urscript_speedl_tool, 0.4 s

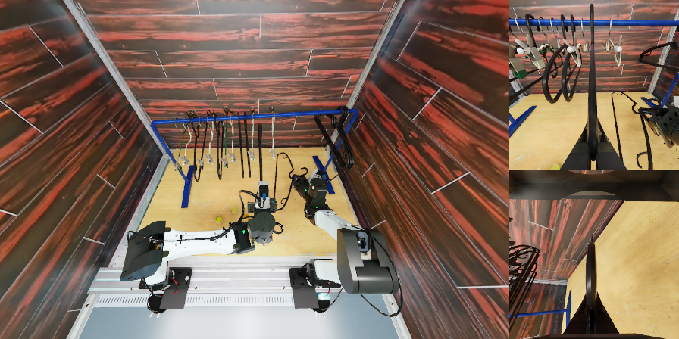R 198 637 455, -26 28 92, 51 85 -11, 4. L 23 514 316, -1 1 100, 100 1 1, 4. Camera 796, 0 79 62, 100 0 0

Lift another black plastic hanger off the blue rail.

speedl(in_tool([0.000, 0.000, 0.000, 0.00, 0.00, 0.00]), a=5) # right
rq_move(255) # right
speedl(in_tool([-0.238, -0.020, -0.002, -0.05, 0.03, 0.16]), a=5) # left
rq_move(255) # left
